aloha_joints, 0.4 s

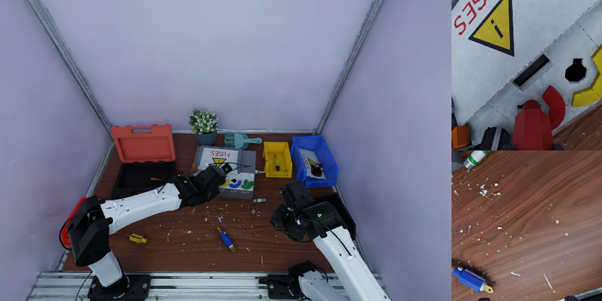R joints 20 50 55 -75 1 53, 156 -247 169, 31 11 -94, -51 -82 -26, 49. L joints -53 101 77 -32 -31 8, 332 5 153, 71 -8 -70, -57 -65 -50, 26. Camera -117 -69 877, 64 1 -77, 0 -100 -1
[-0.929, 1.762, 1.342, -0.550, -0.539, 0.146, 0.28, 0.357, 0.880, 0.962, -1.316, 0.009, 0.925, 0.54]

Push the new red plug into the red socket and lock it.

[-0.927, 1.749, 1.344, -0.578, -0.528, 0.138, 0.16, 0.357, 0.880, 0.962, -1.316, 0.009, 0.925, 0.55]
